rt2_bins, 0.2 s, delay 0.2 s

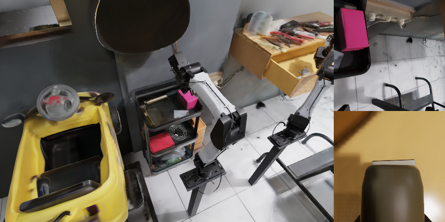R 282 -697 235, 44 -42 -79, -72 -69 -3, 50. L 307 189 317, 49 -58 -65, -16 -80 58, 66. Camera -314 601 912, 62 -28 -73, -41 -91 0

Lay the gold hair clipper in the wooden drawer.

0 129 124 120 131 132 127 231 128 128 128 128 128 128 76
